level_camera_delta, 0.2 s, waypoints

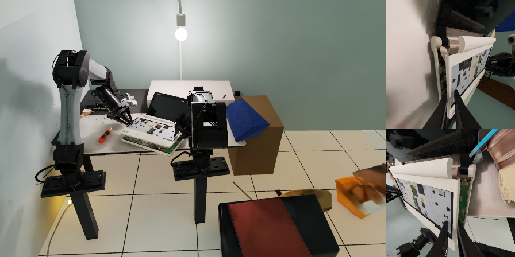R -61 673 908, -52 82 25, 74 58 -34, 16. L -275 674 1007, 64 71 -30, 65 -71 -29, 14. Camera 725, 0 57 82, 100 0 0

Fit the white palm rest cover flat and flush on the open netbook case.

R498499500499501502497 L500500498499500500499
